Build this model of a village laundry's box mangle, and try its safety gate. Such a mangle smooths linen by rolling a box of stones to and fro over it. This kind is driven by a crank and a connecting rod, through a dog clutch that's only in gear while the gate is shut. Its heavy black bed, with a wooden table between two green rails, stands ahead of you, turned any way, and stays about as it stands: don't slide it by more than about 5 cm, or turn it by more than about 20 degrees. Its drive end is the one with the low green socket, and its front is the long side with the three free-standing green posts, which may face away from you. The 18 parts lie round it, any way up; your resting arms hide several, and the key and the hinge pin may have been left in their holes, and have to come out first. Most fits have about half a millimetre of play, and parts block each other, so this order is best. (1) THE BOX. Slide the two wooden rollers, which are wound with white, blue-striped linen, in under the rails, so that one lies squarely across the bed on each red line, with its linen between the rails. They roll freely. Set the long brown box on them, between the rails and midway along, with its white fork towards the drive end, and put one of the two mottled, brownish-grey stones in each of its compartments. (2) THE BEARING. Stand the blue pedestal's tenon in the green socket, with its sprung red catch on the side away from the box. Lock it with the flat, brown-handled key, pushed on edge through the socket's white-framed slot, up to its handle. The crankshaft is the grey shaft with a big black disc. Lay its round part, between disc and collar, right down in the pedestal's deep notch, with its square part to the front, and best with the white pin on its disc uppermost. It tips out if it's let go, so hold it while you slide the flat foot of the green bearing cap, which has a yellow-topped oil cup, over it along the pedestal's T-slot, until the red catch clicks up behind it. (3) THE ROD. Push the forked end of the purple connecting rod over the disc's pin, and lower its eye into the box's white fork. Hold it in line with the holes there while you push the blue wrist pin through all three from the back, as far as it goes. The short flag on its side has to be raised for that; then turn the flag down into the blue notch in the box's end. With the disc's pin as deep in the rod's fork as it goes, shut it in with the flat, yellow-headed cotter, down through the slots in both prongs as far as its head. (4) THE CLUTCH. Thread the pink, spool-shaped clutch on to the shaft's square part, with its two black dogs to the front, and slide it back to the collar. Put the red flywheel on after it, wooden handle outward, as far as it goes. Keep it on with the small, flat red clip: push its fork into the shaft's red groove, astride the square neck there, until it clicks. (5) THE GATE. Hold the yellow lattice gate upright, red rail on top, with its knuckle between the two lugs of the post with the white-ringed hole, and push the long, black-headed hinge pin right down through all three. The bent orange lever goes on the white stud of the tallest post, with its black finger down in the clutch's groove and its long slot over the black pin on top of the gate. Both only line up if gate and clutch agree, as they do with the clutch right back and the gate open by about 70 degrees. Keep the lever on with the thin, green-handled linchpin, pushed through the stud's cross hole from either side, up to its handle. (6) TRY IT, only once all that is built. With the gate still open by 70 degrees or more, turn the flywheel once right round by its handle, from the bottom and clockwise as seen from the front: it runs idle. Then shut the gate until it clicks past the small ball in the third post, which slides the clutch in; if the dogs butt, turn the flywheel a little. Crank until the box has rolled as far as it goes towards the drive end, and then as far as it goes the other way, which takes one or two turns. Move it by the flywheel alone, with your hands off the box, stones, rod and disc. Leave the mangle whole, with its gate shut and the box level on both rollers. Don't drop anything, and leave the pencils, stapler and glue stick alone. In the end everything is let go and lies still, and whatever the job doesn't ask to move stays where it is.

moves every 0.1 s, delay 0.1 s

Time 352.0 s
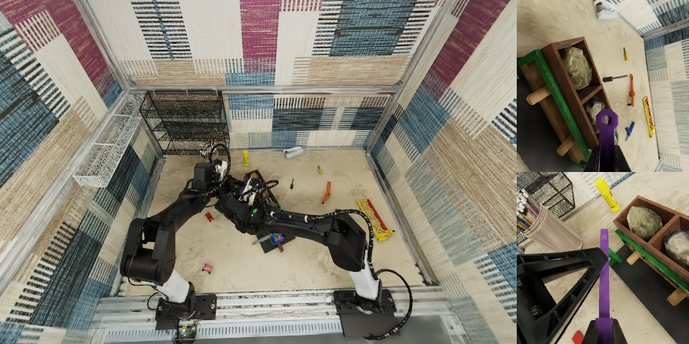C551 R482681366484554583586549485011 L484680380573547550558419492012

R500500500500501500489
hold
hold
hold
hold
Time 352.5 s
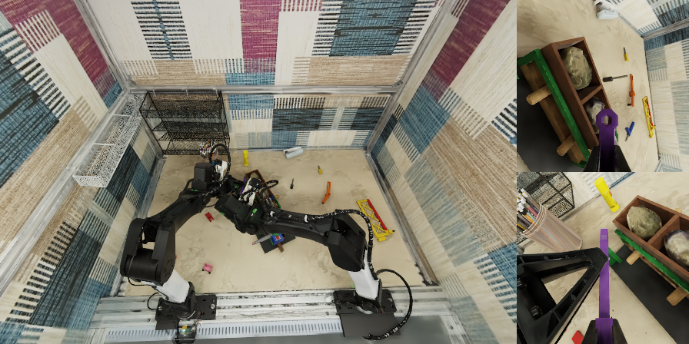C551 R482681366484554582586549484011 L484680380573547550558419492012

L500499500500500500514
L500499500500500500512
L500499500500500500510
hold
